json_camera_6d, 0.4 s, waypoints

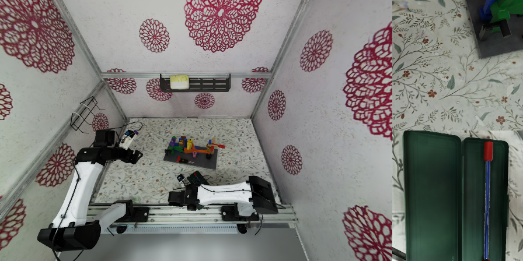R -11 329 729, 3 22 97, 76 -64 12, 36. L -335 118 726, 24 12 96, 91 31 -26, 86. Camera 887, 0 -64 -77
{"right": {"position": [-0.011, 0.329, 0.729], "rotation": [-0.649, -0.737, 0.188, 0.760, -0.639, 0.120], "gripper": 0.036}, "left": {"position": [-0.335, 0.118, 0.726], "rotation": [0.333, -0.942, 0.035, 0.913, 0.313, -0.262], "gripper": 0.086}}

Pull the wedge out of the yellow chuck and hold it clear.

{"right": {"position": [-0.008, 0.327, 0.726], "rotation": [-0.649, -0.738, 0.187, 0.760, -0.638, 0.122], "gripper": 0.036}, "left": {"position": [-0.336, 0.118, 0.726], "rotation": [0.332, -0.943, 0.031, 0.913, 0.313, -0.261], "gripper": 0.086}}
